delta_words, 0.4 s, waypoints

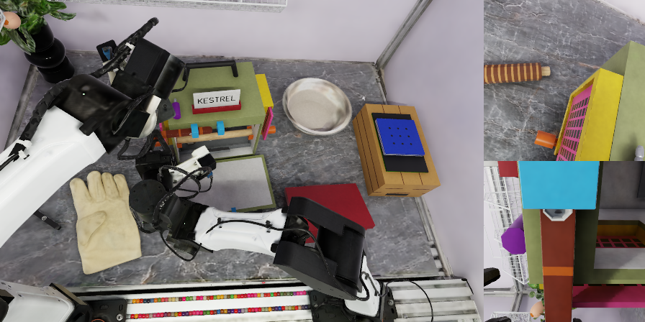R -131 540 318, -16 1 99, 0 100 -1, 12. L -150 482 355, -18 73 66, 88 -17 44, 38. Camera 734, 8 89 45, 100 -9 0

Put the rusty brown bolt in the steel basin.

R left 25 down 2 near 6 tipaway 1 ccw 1 close 4 L right 0 tipaway 0 close 1
